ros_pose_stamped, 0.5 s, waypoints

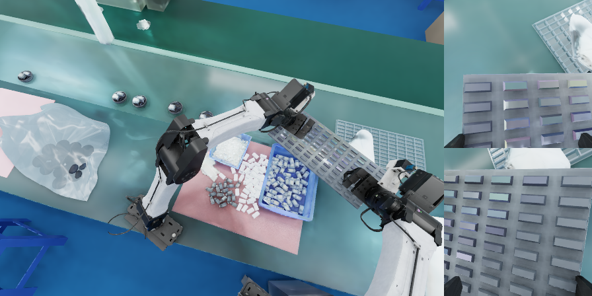R 441 -240 153, 53 23 -82, -2 -96 -28, 95. L 530 15 146, 58 -34 -74, -24 -94 24, 95. Camera 63 -7 798, 33 24 -91, 59 -81 0
right_pose: {position: {x: 0.4409, y: -0.2401, z: 0.1531}, orientation: {x: -0.952, y: 0.048, z: -0.270, w: 0.133}}
right_gripper: {position: 0.0946}
left_pose: {position: {x: 0.5304, y: 0.0145, z: 0.1461}, orientation: {x: 0.930, y: -0.076, z: 0.324, w: 0.156}}
left_gripper: {position: 0.0946}

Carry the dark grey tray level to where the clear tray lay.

right_pose: {position: {x: 0.4449, y: -0.2455, z: 0.1544}, orientation: {x: -0.948, y: 0.057, z: -0.281, w: 0.141}}
right_gripper: {position: 0.0941}
left_pose: {position: {x: 0.5185, y: -0.0082, z: 0.1538}, orientation: {x: 0.923, y: -0.107, z: 0.318, w: 0.188}}
